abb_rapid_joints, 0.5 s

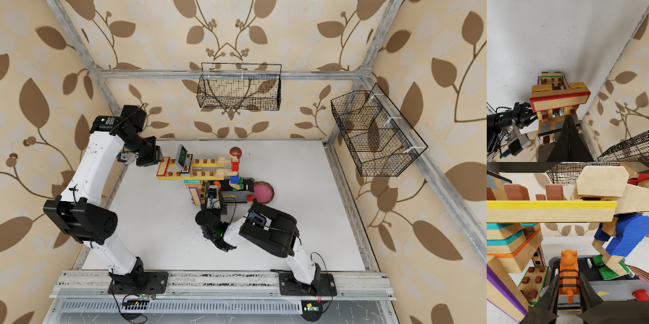R joints 67 120 53 55 66 11, 318 41 130, 100 0 -9, 0 -100 -2, 27. L joints -5 102 115 -85 10 -103, 371 245 277, 29 -19 -94, 95 14 26, 0. Camera -112 -76 867, 63 1 -78, 1 -100 0
T_ROB_R: MoveAbsJ [66.9,119.9,53.4,55.3,66.1,11.0], vmax, fine, tool0;
T_ROB_R: g_MoveTo 27.5;
T_ROB_L: MoveAbsJ [-5.2,101.9,114.7,-84.8,9.8,-102.8], vmax, fine, tool0;
T_ROB_L: g_MoveTo 0.0;

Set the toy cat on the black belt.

T_ROB_R: MoveAbsJ [63.9,122.7,56.1,56.9,62.2,8.7], vmax, fine, tool0;
T_ROB_R: g_MoveTo 2.4;
T_ROB_L: MoveAbsJ [-5.3,102.0,114.8,-85.4,9.8,-102.5], vmax, fine, tool0;
